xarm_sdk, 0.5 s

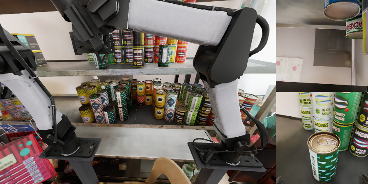R 162 189 390, 90 37 -22, 38 -92 -1, 82. L 110 578 219, 83 -4 -55, 2 100 -4, 92. Camera -245 -5 407, 89 8 -46, 7 -100 -3
right.set_servo_cartesian([161.8, 188.7, 390.3, -177.7, -77.4, 20.2])
right.set_gripper_position(759)
left.set_servo_cartesian([110.2, 578.0, 218.6, -175.8, 56.3, -177.5])
left.set_gripper_position(849)

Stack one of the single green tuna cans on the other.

right.set_servo_cartesian([203.9, 202.9, 351.1, -183.2, -77.0, 25.6])
right.set_gripper_position(764)
left.set_servo_cartesian([110.2, 577.8, 218.7, -175.8, 56.3, -177.5])
left.set_gripper_position(850)
